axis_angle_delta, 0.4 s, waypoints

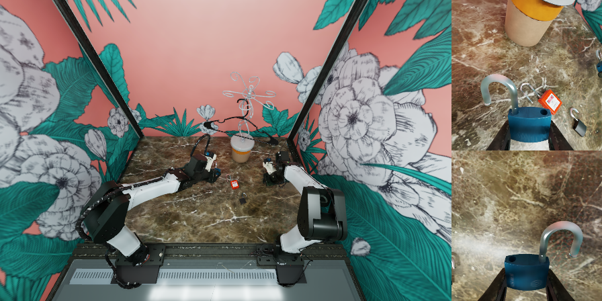R 331 -300 60, 25 17 -95, 22 -97 -11, 37. L 351 -16 120, 49 -57 -66, -48 -81 34, 37. Camera -52 -61 799, 64 -1 -77, 0 -100 1

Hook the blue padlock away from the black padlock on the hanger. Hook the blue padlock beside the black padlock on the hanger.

right position: 4.6 4.5 6.2; rotation: 0.33 -0.91 0.25 26.1; gripper: 0.0
left position: 3.6 -2.1 2.8; rotation: -0.44 -0.65 -0.62 20.5; gripper: 0.0
